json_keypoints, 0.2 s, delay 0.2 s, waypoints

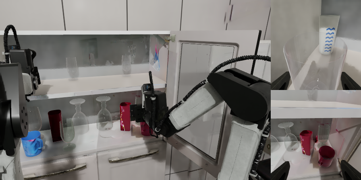R 424 -127 215, 99 -6 -14, -5 -100 2, 87. L 504 359 363, 89 44 -9, 45 -90 0, 87. Camera -268 93 528, 92 -25 -31, -26 -97 0
{"right": {"points": [305.6, -120.3, 231.4, 427.2, -73.4, 214.0, 421.4, -180.7, 216.1]}, "left": {"points": [397.6, 305.4, 374.2, 528.4, 310.7, 363.1, 480.6, 406.6, 363.2]}}

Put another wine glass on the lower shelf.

{"right": {"points": [293.0, -147.9, 258.8, 407.0, -90.1, 228.0, 411.9, -197.5, 232.1]}, "left": {"points": [397.2, 305.5, 377.3, 528.3, 310.4, 367.7, 480.4, 406.9, 367.7]}}
